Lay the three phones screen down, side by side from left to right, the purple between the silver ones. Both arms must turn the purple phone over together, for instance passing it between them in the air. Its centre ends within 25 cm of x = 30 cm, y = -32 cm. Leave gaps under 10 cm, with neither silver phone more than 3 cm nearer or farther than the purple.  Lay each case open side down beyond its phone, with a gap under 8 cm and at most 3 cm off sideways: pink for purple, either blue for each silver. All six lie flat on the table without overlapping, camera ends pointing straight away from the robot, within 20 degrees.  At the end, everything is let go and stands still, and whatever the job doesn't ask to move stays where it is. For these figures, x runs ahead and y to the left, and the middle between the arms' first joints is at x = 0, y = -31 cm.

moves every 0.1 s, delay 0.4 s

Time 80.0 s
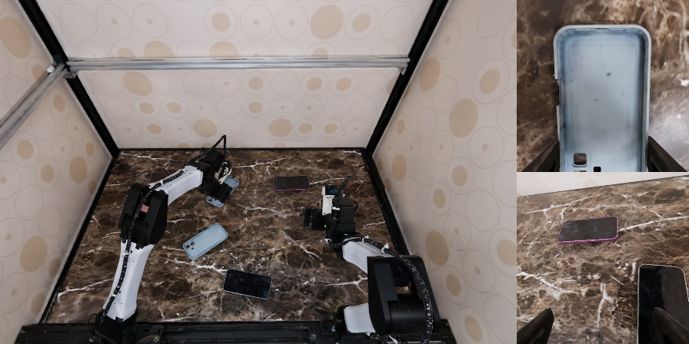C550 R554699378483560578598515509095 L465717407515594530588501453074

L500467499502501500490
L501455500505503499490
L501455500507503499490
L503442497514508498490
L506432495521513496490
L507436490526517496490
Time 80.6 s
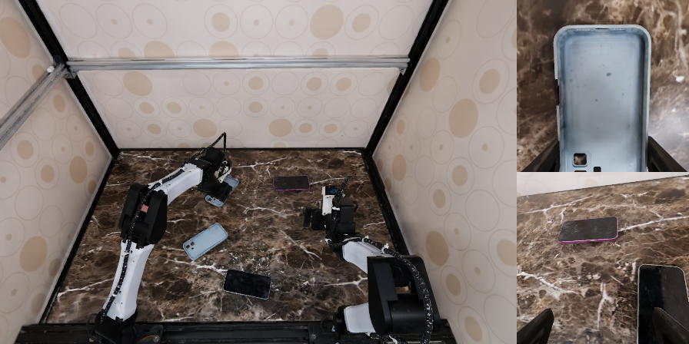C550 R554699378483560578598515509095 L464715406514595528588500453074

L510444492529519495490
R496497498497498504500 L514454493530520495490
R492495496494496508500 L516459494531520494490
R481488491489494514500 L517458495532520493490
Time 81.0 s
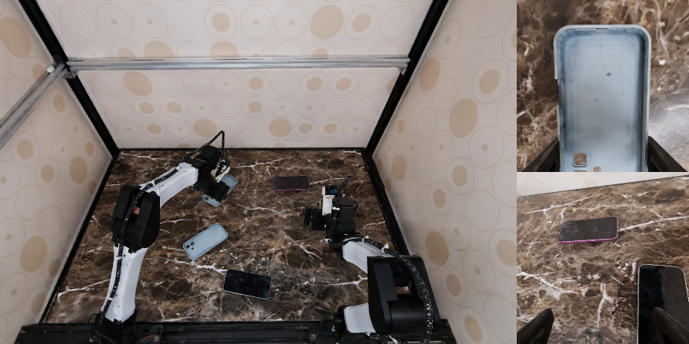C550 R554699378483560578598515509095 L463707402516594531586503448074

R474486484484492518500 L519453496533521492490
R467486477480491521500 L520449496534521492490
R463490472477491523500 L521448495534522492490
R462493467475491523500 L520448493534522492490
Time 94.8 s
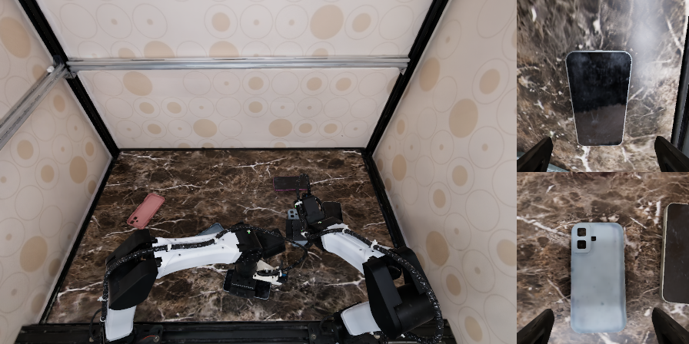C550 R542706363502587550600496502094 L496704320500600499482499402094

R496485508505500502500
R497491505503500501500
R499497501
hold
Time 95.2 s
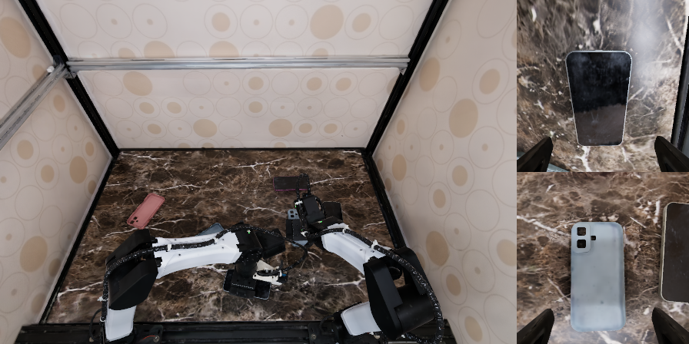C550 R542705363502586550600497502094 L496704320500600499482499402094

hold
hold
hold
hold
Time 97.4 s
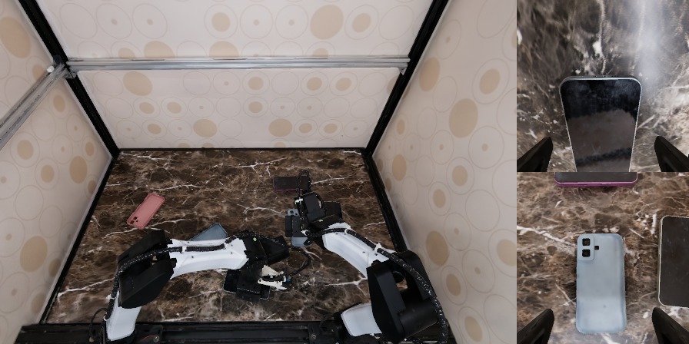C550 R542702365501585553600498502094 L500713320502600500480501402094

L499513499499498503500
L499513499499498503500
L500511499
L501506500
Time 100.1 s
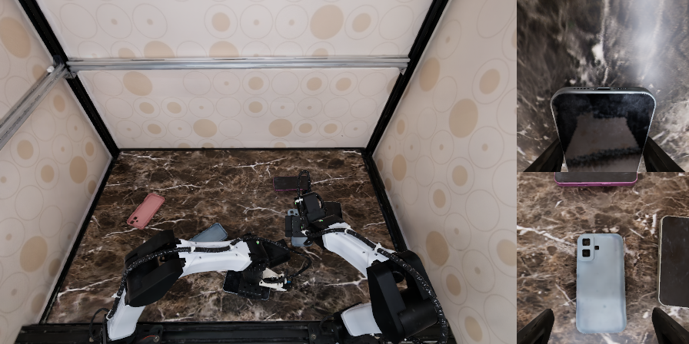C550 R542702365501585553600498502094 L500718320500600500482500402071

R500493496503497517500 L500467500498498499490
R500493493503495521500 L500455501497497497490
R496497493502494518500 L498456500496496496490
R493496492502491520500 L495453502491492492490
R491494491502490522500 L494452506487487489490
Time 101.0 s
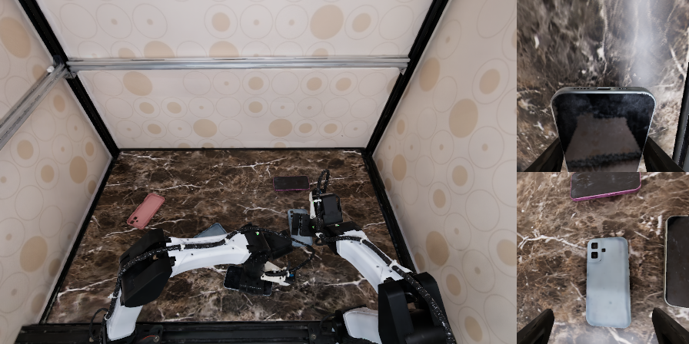C550 R543697364481581556598520504094 L501707320503600496485496401071

R481487485501485526500 L502472506481483481490
R480486485501485526500 L503472506481483480490
R478485484500485526500 L503473506480483479490
R477485483499485526500 L504473507480482479490
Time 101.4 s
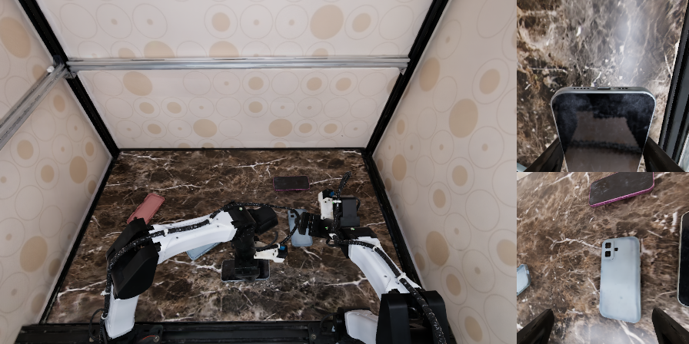C550 R544693362461573556590542508094 L499700327516597483503482402071

R476486482498485525500 L505472507480482479490
R475487481496486525500 L506470508481483478490
R474487482494487526500 L506468508481483477490
R474486482492487526500 L506467509481483476490
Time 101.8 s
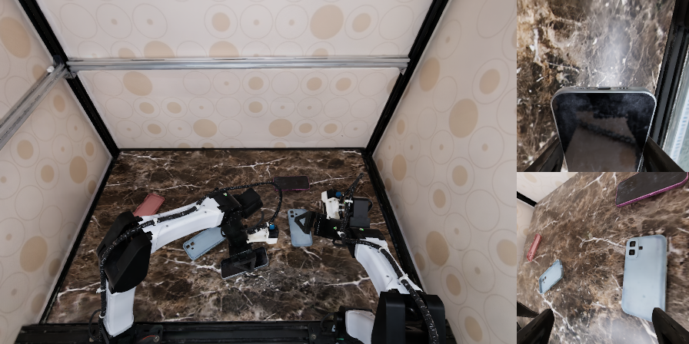C550 R540687359441561552578561516094 L497696332534590472517465408071

R473486482491488526500 L506466509482483476490
R471486482491488525500 L507464510482483476490
R470485483491489525500 L507463511482483476490
R467485482489488525500 L507462512482483475490
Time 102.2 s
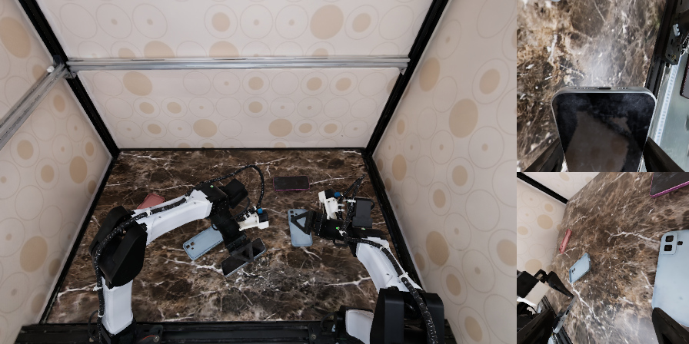C550 R534682356425549544562575522094 L496693336551579466529447420071

R467485482488489524500 L506462513482483475490
R468484483488489523500 L505461513483483474490
R469484484487490523500 L505459515483483474490
R470483486487490522500 L505457516485484473490
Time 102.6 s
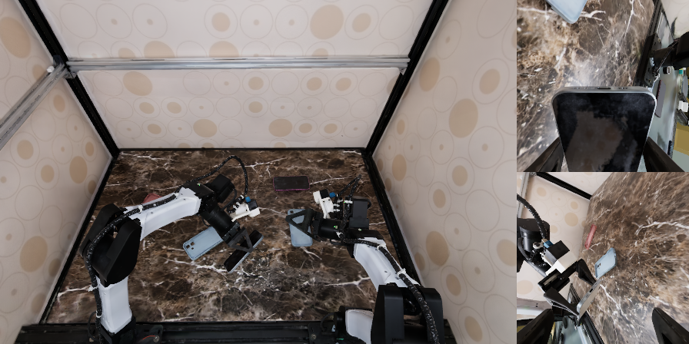C550 R527677353413535535544588520094 L496690341568565467535431436071

R480486489491493516500 L506459513490490477490
R483486491492493515500 L505458513491490477490
R485487491492494515500 L504457513491490477490
R487494490492494512500 L501461509493492480490
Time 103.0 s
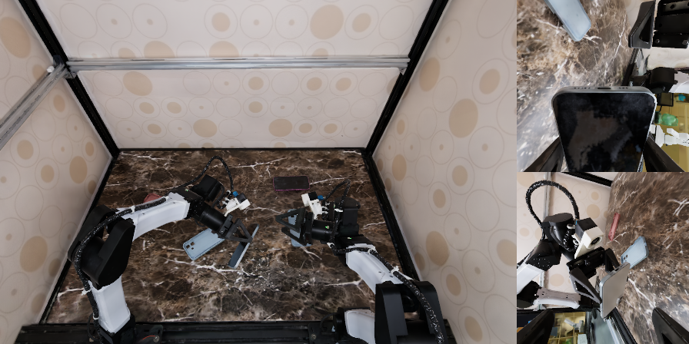C550 R517673349405520525524597511094 L495688345583549473536416458071

R490495489495495509500 L501459511495493480490
R492493491499497506500 L501458512497493480490
R492497491500497504500 L499459509497494481490
R495503492499498502500 L498462506500496484490
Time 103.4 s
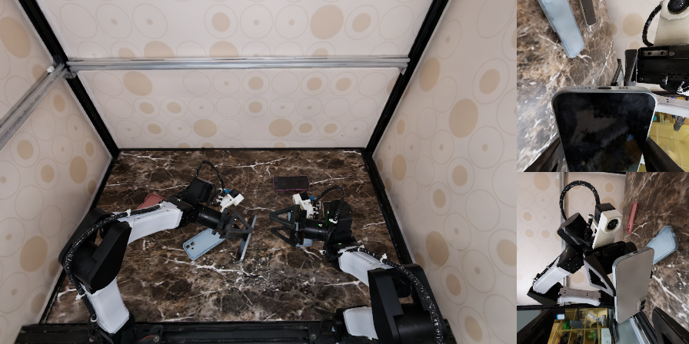C550 R511670348402509519509600501094 L496685349592535482531408477071

R498507494 L499461506501496484490
R498508495 L498464505501495484490
R497509495 L496467505499493484490
R498509495 L496470506501494486490
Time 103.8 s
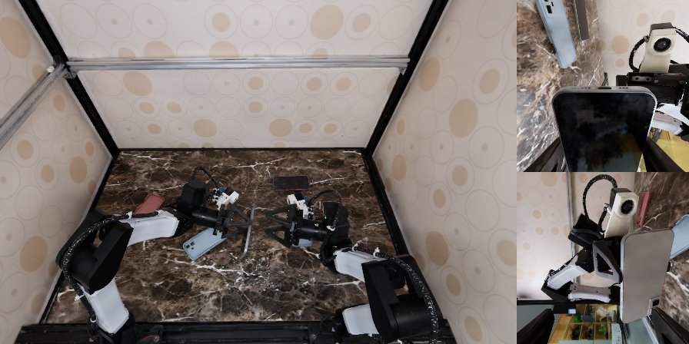C550 R508667346401503515503600500094 L496682353597524491523403491071

R500510496 L496472507501493486490
R501510496 L496475508500491486490
R501510496 L496481506501493489490
R501510496 L496482505503495491490
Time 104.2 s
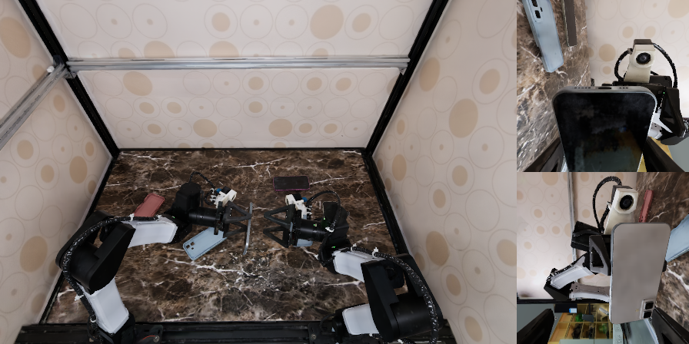C550 R507666346401502515502600500094 L496678354599514496514401500071

R500508497 L497481503506498493490
R500503498 L497483501507499494490
L497486500507499495490
L497487500508499495490
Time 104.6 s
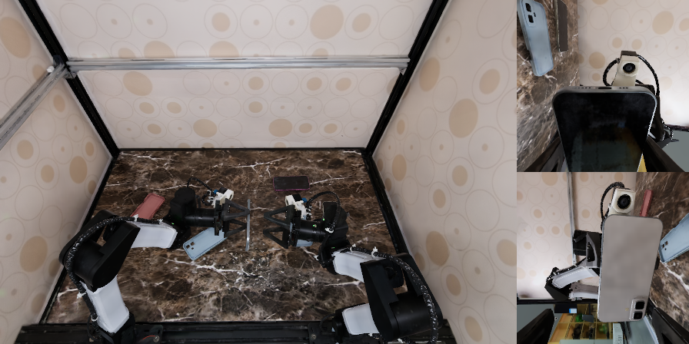C550 R507667346401502515502600499094 L496676355600507503507400507071

L497488500507499496490
L498490501506500497490
L498492501505500498490
L499493500504500498490
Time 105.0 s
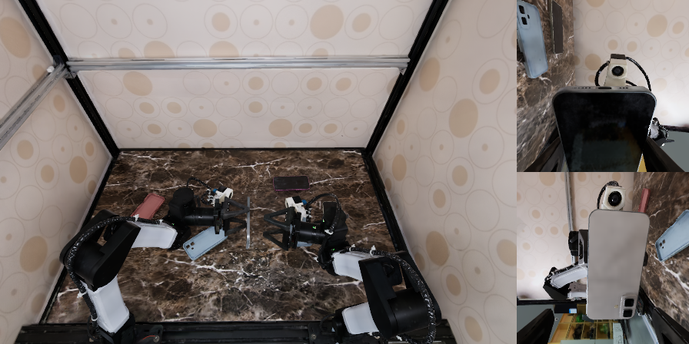C550 R507668345401502515502600498094 L496674356600505504504400507071

L499495499
L500497499
hold
hold
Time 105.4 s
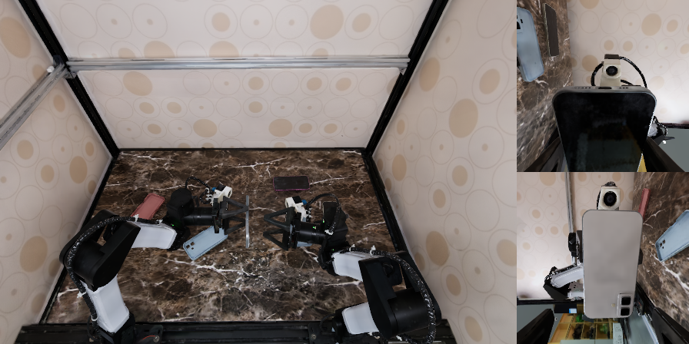C550 R507668345401502515502600498094 L495672356600502505502400503071

hold
R500500502 L500500499522500501490
R500500504 L500500499545500501490
R501501510500499500500 L500500499563500502490
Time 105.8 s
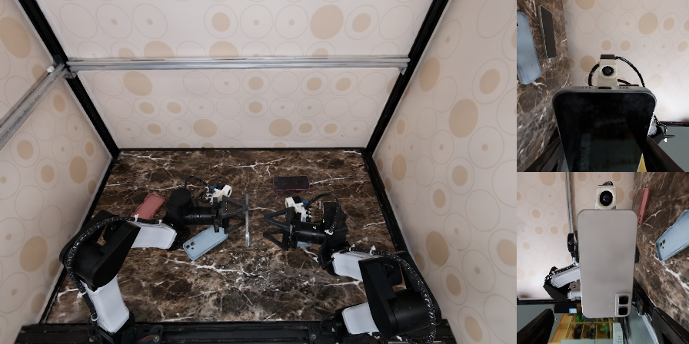C550 R507668345401502515502600498094 L495671356600501505501400501071

R501501516 L500500499573500502490
R502498521501498500500 L500499500578500502490
R502493523503498501500 L500499500581500502490
R503492524504498501500 L500499500582500502490
R503494523504498501500 L500499500583500502490
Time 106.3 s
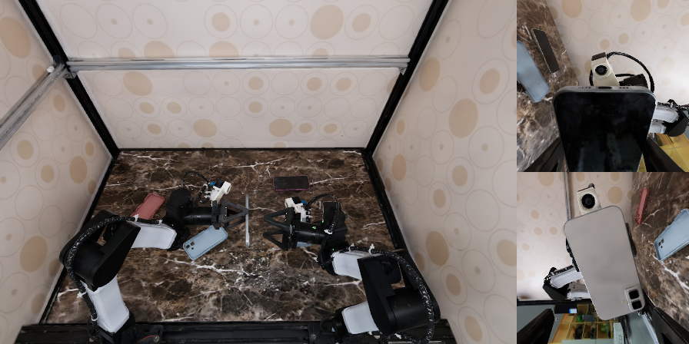C550 R507670346401503515503600496094 L495671356600500505502407464071

R503494517503498501500 L500499499561500501490
R503494516503498501500 L500499500557500501490
R503494515503498501500 L500499500553500501490
R503495516503499500500 L500499500551500501490
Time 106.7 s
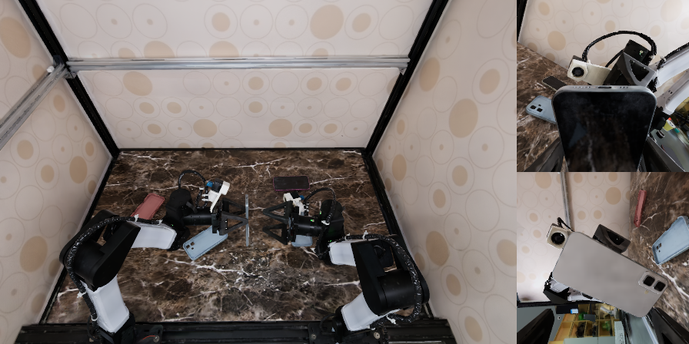C550 R507671352401503513503600495094 L495671357600500504504457410071

R503495513 L500499500538500501490
R503495512 L500499500538500501490
R503497513 L500500500542500501490
R503499515500499500500 L500499500547500501490
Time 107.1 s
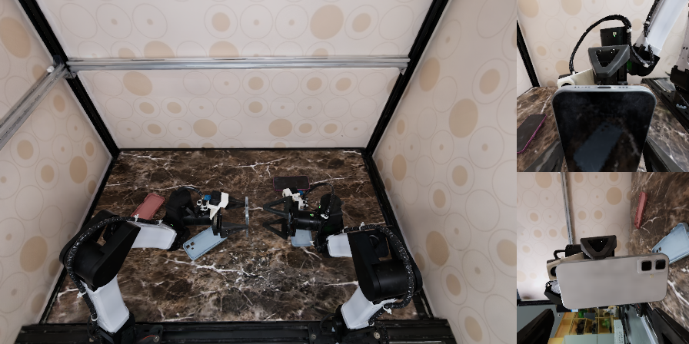C550 R507671355401503511502600496094 L495670356600500503503511401071

R503499513 L500499500538500501490
R503499511 L500500500547500501490
R503498510 L500500500559500501490
R503498509 L500500500570500501490
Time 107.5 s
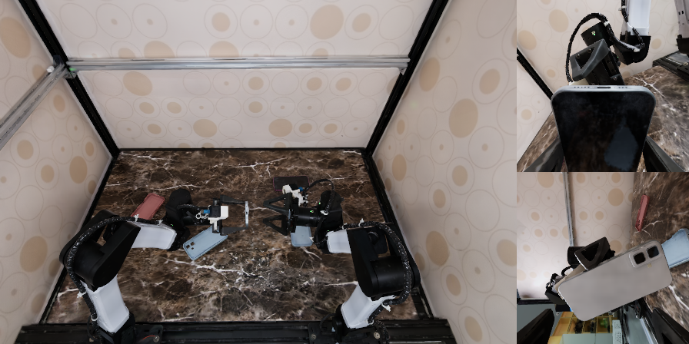C550 R507670358401502510502600498094 L495669356600500503502548412071

R503499509 L500500500576500502490
R503499507 L500501500556500502490
R503499507 L500502500535500502490
R503499507 L500502500517501501490
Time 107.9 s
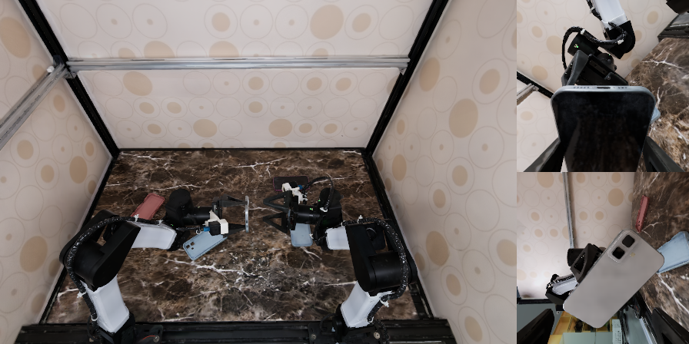C550 R507670359400502509502600498094 L495669355600500503501583445071

R503499507 L500502500508501501490
R503499506 L500502500503500501490
R501499503 L501502500
L501502500
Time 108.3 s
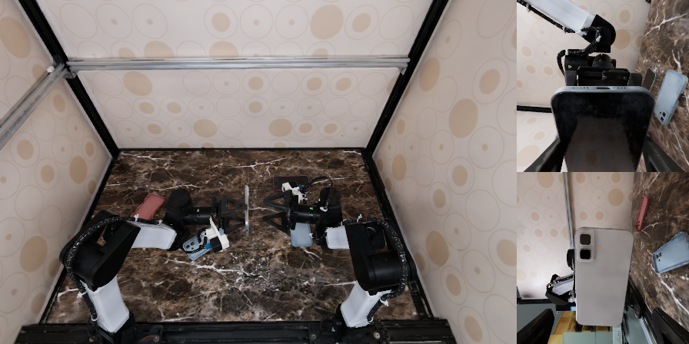C550 R507670360400502509502600498094 L495669355600500502500600495071

L501502501
hold
hold
hold
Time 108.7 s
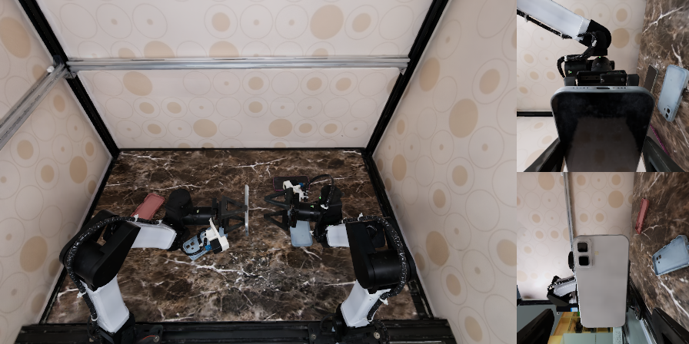C550 R508670361401502510502600498094 L495669355600501502499600501071

hold
hold
hold
R489500503501503500500
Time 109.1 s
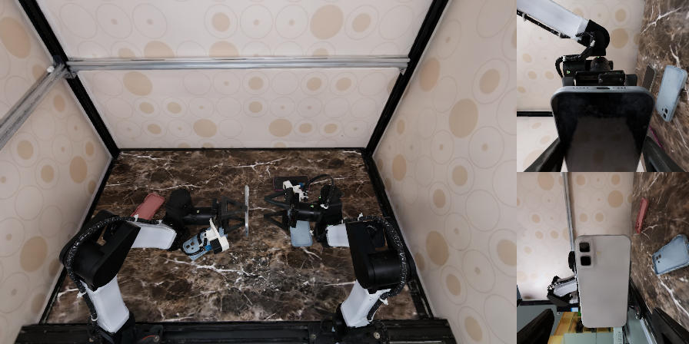C550 R508670361401502510502600497094 L495670355600501502499600500071

R477500506501507500500
R470499509501510500500
R467498510501512500500
R477497512501513501500
R485497513501512501500
R490496512501511501500
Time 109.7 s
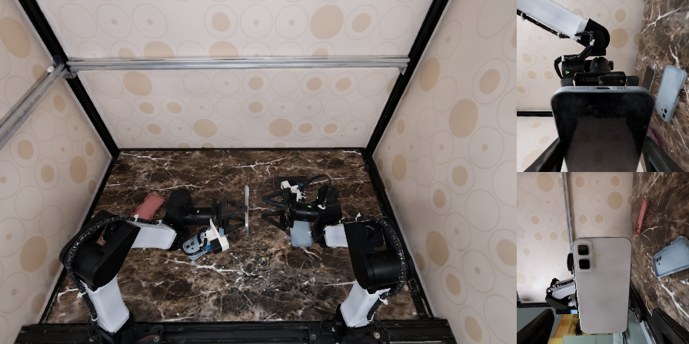C550 R504670361401503511503600497094 L495670355600501502499600500071

R491495509501509501500
R490495506501508502500
R490495505501507502500
R493494505501506502500
